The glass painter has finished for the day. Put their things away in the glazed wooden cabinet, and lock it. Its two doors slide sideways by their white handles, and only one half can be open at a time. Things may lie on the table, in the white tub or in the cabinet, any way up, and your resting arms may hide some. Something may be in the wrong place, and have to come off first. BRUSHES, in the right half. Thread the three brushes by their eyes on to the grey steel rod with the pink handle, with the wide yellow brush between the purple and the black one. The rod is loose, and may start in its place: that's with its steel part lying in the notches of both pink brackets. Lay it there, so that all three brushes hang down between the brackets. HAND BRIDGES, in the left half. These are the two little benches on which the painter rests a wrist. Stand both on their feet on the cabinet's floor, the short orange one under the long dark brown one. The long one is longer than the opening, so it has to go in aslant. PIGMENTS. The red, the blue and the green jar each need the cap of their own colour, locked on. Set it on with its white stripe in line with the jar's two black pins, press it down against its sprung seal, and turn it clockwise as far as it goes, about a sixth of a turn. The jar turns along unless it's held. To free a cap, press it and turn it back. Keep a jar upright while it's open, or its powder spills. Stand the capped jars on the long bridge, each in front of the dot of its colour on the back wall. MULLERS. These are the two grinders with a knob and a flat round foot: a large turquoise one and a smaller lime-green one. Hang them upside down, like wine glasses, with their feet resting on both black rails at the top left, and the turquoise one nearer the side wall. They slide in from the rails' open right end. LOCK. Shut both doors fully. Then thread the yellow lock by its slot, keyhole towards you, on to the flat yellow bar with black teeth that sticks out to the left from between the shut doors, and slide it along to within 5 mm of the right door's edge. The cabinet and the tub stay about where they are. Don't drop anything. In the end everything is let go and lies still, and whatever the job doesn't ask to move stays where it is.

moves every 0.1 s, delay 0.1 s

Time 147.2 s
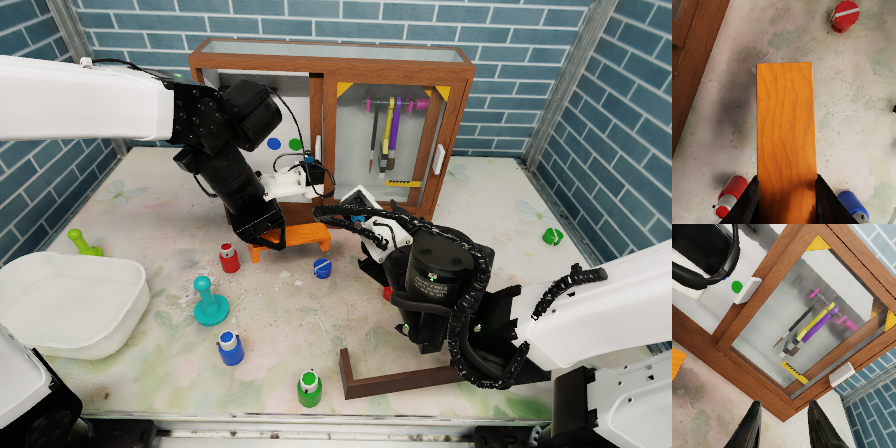C542 R518579348483504598572432515033 L479596350534593512537499407039

R468504490507497476500 L496492498495510500490
R468502492507497477500 L499494493496507499490
R469503494507497479505 L501495493497505499490
R470507496507496479505 L501495495497503499490
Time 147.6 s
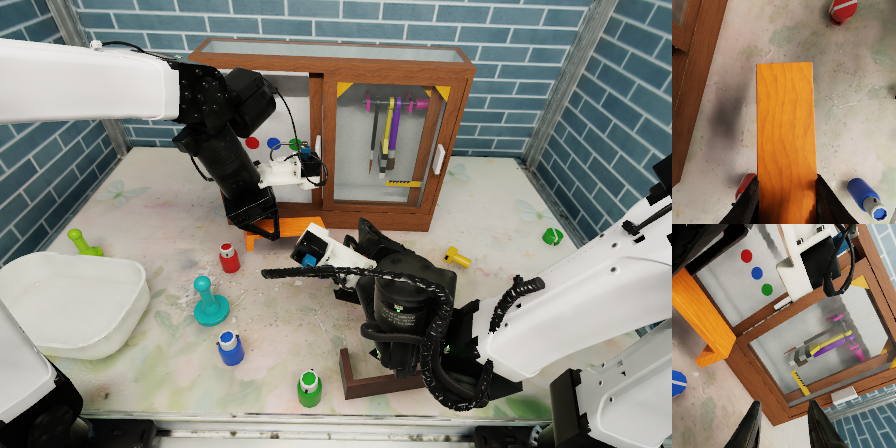C542 R508584343478505597549414516034 L477595353533594507530497405039

R471510498506496480500 L501495496498502499490
R474509499506497482500 L502494497
R480504500505498488500 L502495498
R483504501504498491500 L501496499
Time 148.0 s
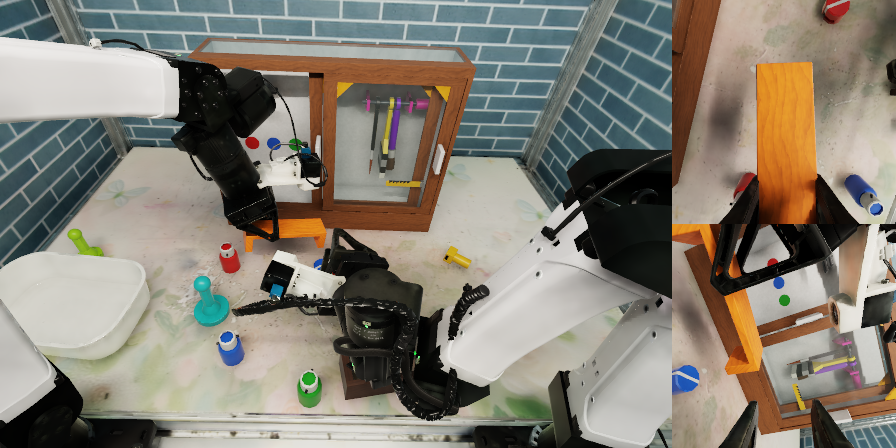C542 R500589342475506597529405514037 L478594352534594505528495404039

R485504502503498492500
R485505503503498493500
R486504502502498495500
R487504502502498496500
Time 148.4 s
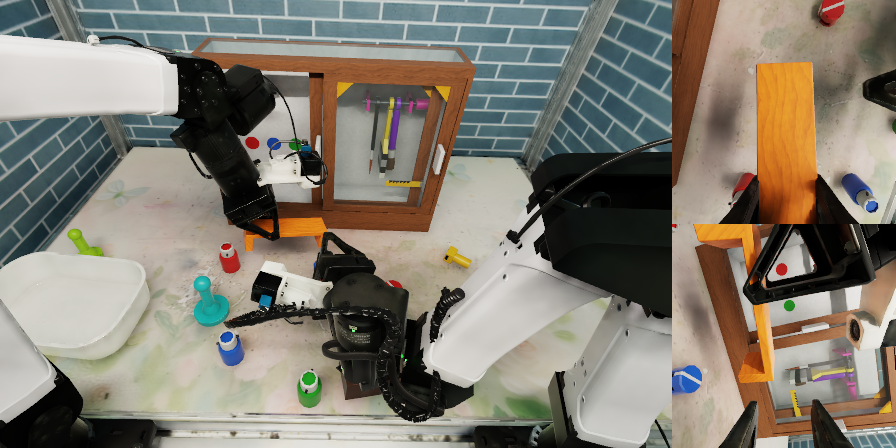C542 R498591342474506596520403512037 L478594351534594504527494404039

R487503502502498496500
R486504502502498496500
R487503502501498497500
R488503502501498498500
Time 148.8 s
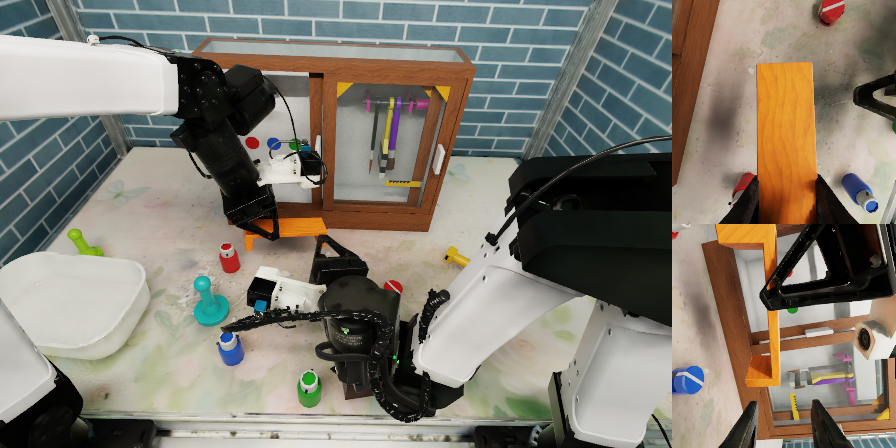C542 R496592342474506596515402511037 L478594351534594504527494404039

R489503502501497498500
R490503501501498498500
R491502501
R491500501
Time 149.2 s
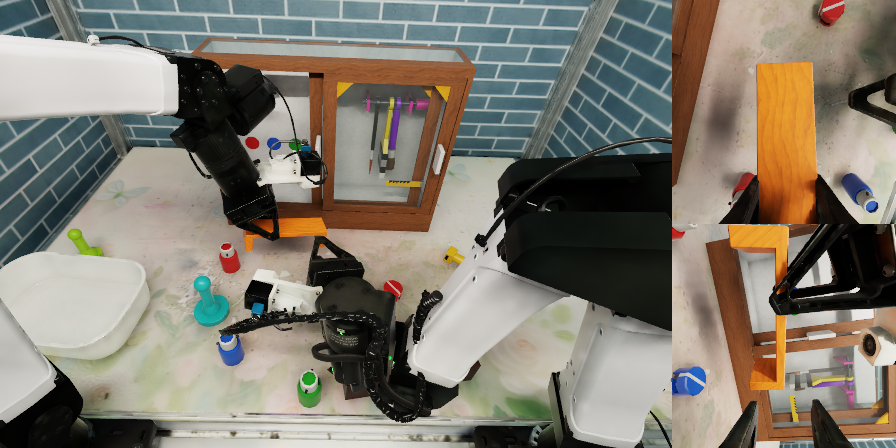C542 R495593343474507596513401510037 L478594351534594504527494404039

R491500501
R492501501
R494501501
R496500500
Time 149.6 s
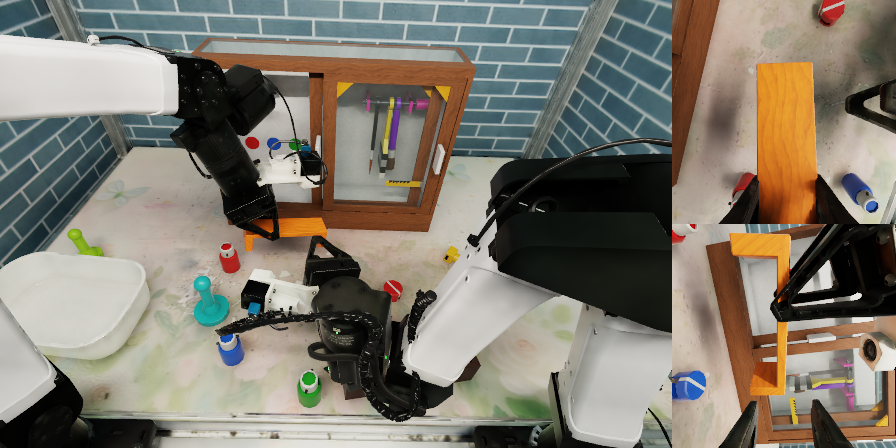C542 R494593343474506596513401510037 L478594351534594504527494404039

R497499500
hold
hold
hold
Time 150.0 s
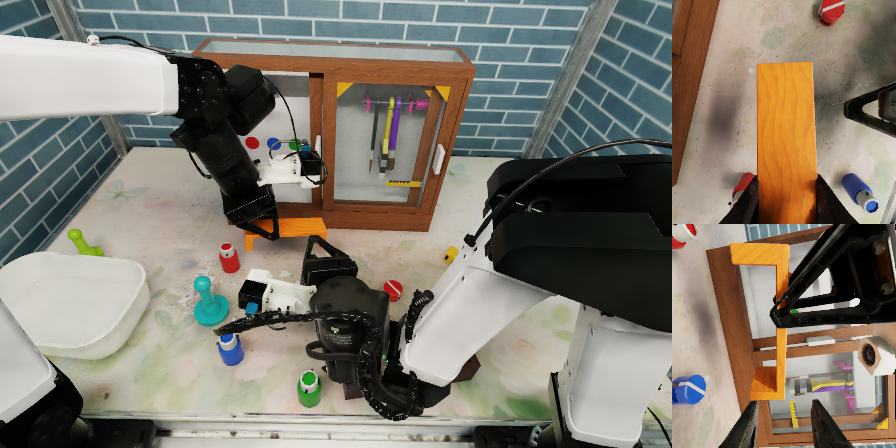C542 R493593343473506596513401510037 L478594351534594504527494404039

hold
R499501502
R498501504
R496501509499500500500
R495501514498501501500
R494502518
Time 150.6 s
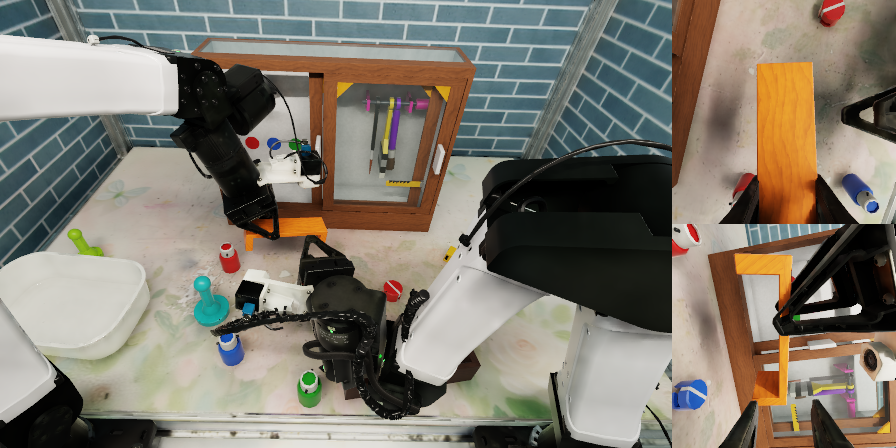C542 R491593344472506596514401510037 L478594351534594504527494404039

R495506519
R496508516497501498500
R498508511
R499506509
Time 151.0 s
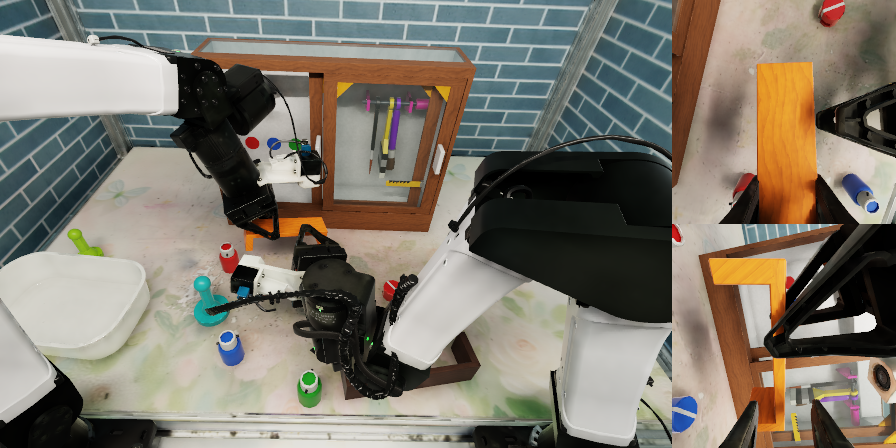C542 R489593349473506596515402510037 L478594351534594504527494404039

R499506509
R500506511
R500506511
R500505510
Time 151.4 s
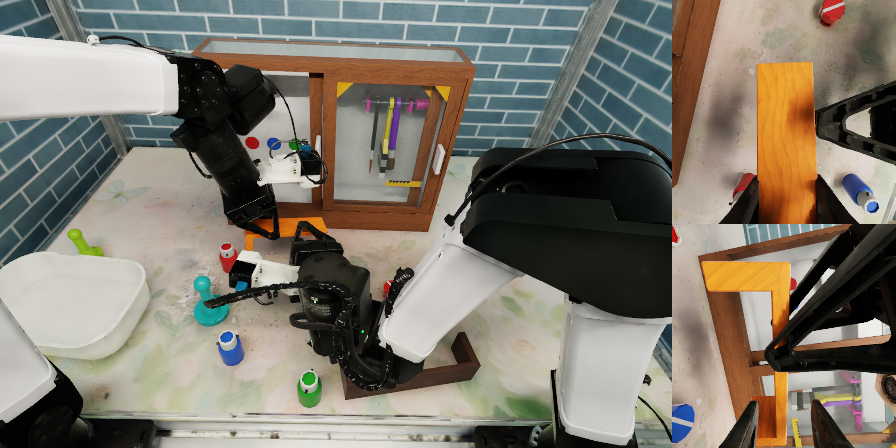C542 R488593351473507596514402511037 L478594351534594504527494404039

R500505509
R501505507
R502504505
R502504504
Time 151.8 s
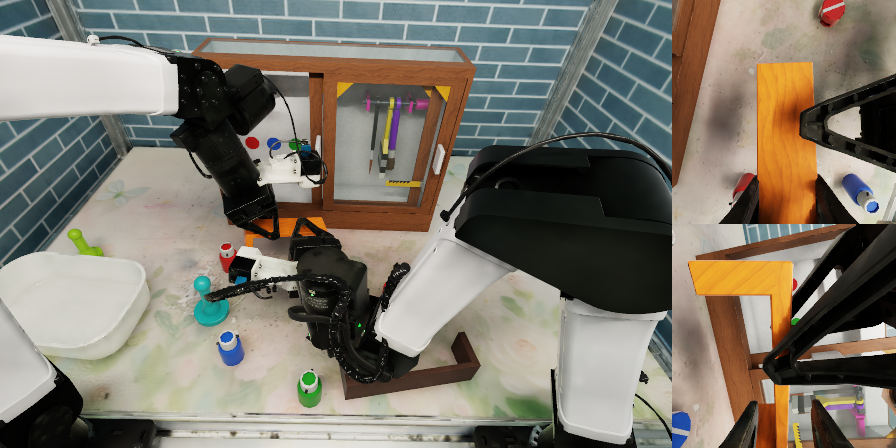C542 R488593353472507596514402511037 L478594351534594504527494404039

R502504503
R503504503
R503504504
R502503503
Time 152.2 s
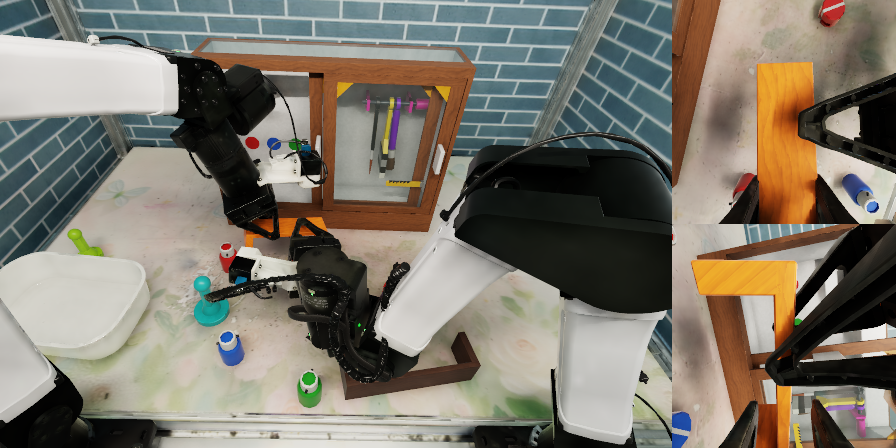C542 R488594353472507596514402511037 L478594351534594504527494404039

R502502502
R500501500500500501462
R500500500500500501462
R500500500500500501484
